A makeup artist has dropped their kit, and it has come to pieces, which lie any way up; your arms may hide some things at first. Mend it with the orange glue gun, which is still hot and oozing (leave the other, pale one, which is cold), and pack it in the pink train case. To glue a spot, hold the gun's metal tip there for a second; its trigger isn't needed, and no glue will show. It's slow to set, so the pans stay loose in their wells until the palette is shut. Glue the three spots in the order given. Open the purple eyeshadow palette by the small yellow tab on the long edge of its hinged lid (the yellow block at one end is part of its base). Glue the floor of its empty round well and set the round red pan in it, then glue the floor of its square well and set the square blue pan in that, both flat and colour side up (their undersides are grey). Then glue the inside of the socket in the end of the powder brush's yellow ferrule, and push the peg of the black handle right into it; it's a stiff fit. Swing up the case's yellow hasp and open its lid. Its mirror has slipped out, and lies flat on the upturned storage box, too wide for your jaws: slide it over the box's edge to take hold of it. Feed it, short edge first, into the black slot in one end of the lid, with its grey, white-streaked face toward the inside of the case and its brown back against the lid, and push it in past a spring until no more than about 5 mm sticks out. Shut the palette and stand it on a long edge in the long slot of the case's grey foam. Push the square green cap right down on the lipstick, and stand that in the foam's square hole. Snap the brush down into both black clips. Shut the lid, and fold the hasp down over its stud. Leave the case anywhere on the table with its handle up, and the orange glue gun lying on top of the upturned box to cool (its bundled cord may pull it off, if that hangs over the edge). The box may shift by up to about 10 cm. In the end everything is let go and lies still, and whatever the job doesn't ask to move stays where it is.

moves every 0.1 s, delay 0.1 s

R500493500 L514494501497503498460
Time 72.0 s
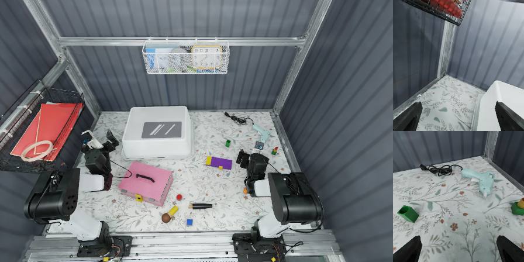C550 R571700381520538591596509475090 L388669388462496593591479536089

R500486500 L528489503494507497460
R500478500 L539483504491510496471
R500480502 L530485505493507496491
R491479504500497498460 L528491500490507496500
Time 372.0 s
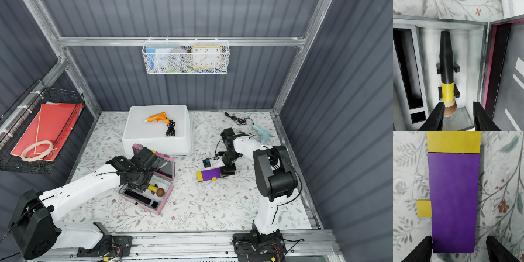C550 R531715362474596497482498598064 L446693341499595532539471587034

R502508496497501498500
R501503499
hold
hold
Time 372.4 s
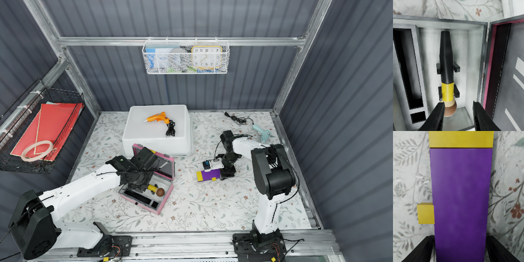C550 R531717361474597494483501598064 L446693341499595532539471587034

hold
hold
R501500500500500500494
R501500500500500500494
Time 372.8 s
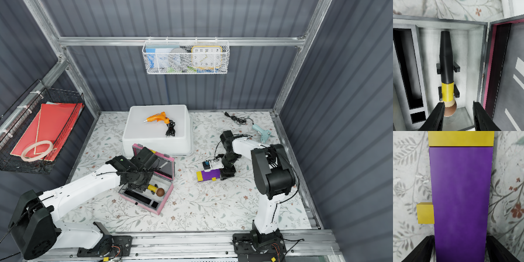C550 R531717361475597495483501598062 L446693341499595532539471587034

R500500500500500500488
R500500500500500500488
R500500500500500500488
R500500500500500500488
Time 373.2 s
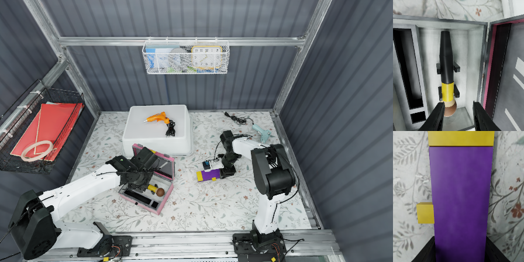C550 R531717361475597495483501598048 L446693341499595532539471587034

R500500500500500500488
R500500500500500500494
R500500500500500500494
R500500500500500500494
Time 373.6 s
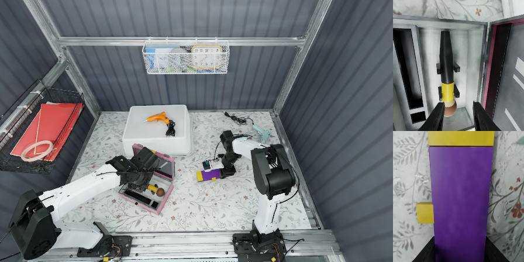C550 R531717361475597495483501598048 L446693341499595532539471587034

R500500500500500500504
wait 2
R500486500 L512491501504505504510
R500472500 L524482501508509508510
R498454498500502502500 L534472501513513512506
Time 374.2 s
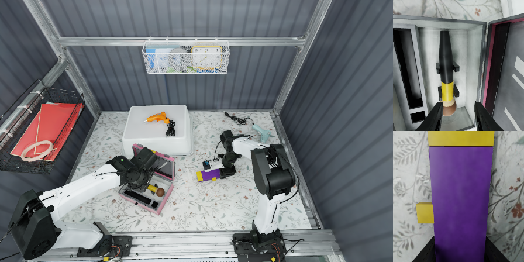C550 R532716361476597493483503598048 L449691341499594534543470585043

R495439498501504505500 L535469500516513514500
R491441492500509508500 L529470497516510514500
R487450486498513512500 L525471495517509513500
R487466484496512512500 L516477497514506511500
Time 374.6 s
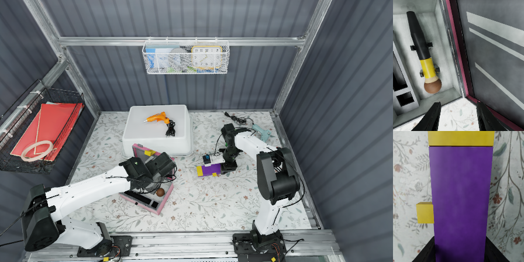C550 R531702361473596496489501599048 L463682339498587549560462571043

R485472483494513513500 L516476495514506510500
R484473482494514515500 L519475494515506509500
R484473483495513515500 L520476492515506508500
R484470482495514515500 L521475490515507507500
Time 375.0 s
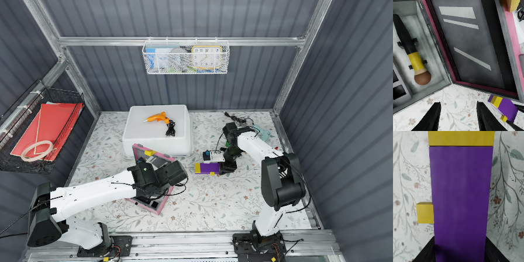C550 R528698356465594494501507600048 L472675336499580560568457559043

R483469484495514516500 L520473489516506507500
R484471484494513515500 L520473488516507506500
R484470483494513516500 L521472486516507505500
R484470483493513516500 L520473484517507504500
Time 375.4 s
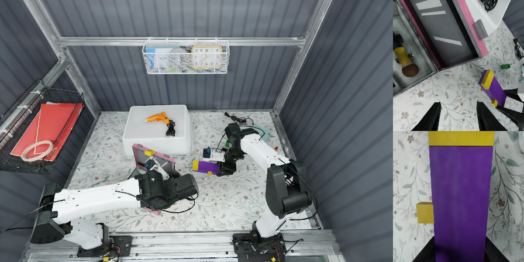C550 R525692352457590494512512598048 L481668330504572569574452546043

R485470482494513516500 L520472483517507504500
R484468482493512517500 L523473482517507501500
R484468481493512517500 L524474482518507499500
R484469483493512517500 L523476484517506498500
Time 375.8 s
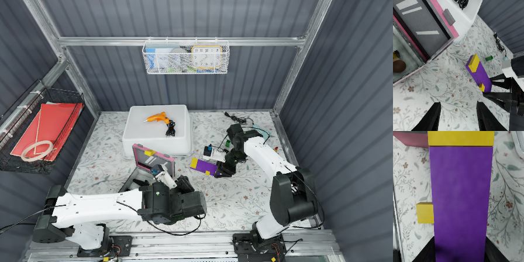C550 R522687347447585494522521595048 L489660323512562578578446531043

R484467481491513518500 L528486496515504491500
R483464478490514520500 L533495507513502484500
R486469483492511517500 L530505521511499481500
R489476489496507513500 L523510527509498482500
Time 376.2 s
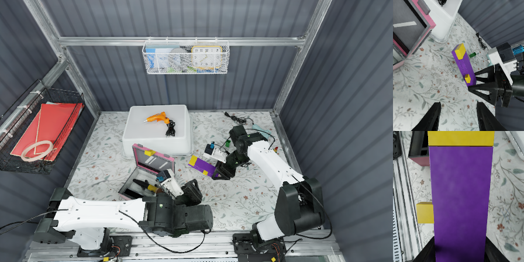C550 R519681341438578494531532589048 L498660321522552583573435521043

R492482496498503510500 L517505530507497482500
R494486499500502508500 L513498523506498485500
R494487499501501508500 L510493518506499486500
R494487500502500508500 L507491516505499487500
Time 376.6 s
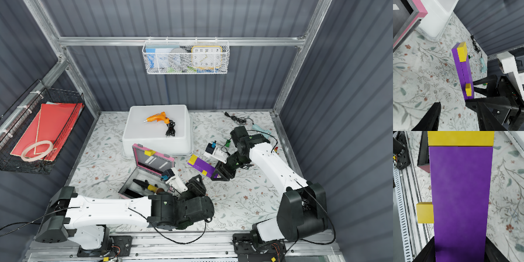C550 R519679340436576493533536587048 L501664329525546585564426521043

R495488500502500507500 L502493516505499489500
R496491501503500505500 L501493514504499490500
R498494501502500503500 L501494511504500491500
R499498502 L502494510503500492500
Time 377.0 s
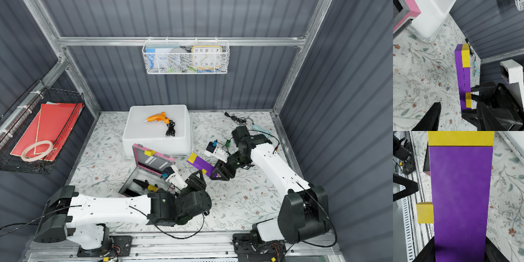C550 R517676339431572494531537587048 L501664333527541587557421519043

L501496510503500492500
L501496510502500492500
L501496507502501494500
L501495504502501496500
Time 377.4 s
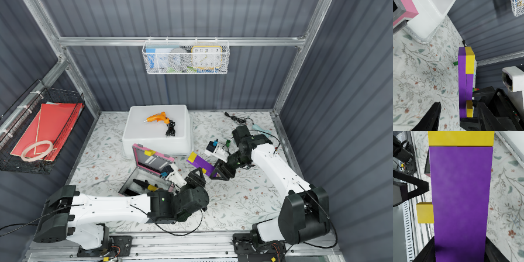C550 R517676340431572494531537588048 L501665336528538588553417519043

L501494501501502497500
L500496501
L499496501
L499497501
